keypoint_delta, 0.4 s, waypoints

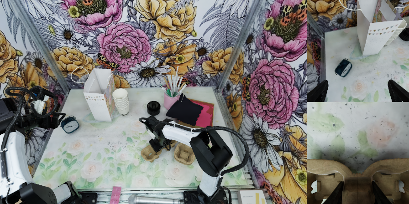R 29 852 390, -6 99 10, 82 0 58, 44. L -452 592 432, 18 60 78, 97 1 -23, 94. Camera 896, 0 77 64, 100 0 0

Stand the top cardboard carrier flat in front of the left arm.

R420457485487490538453492521 L500500500
